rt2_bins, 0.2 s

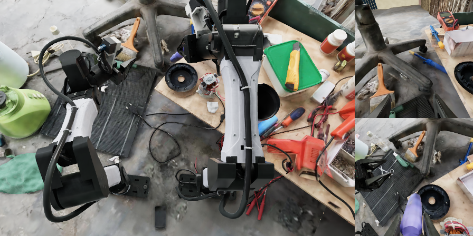R 344 -56 314, 45 53 -72, 44 -83 -33, 27. L 391 132 206, 78 -58 -25, -61 -78 -9, 52. Camera -43 -43 842, 33 0 -94, 3 -100 1

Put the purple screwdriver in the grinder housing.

0 115 112 137 122 126 110 208 134 138 122 123 148 151 111
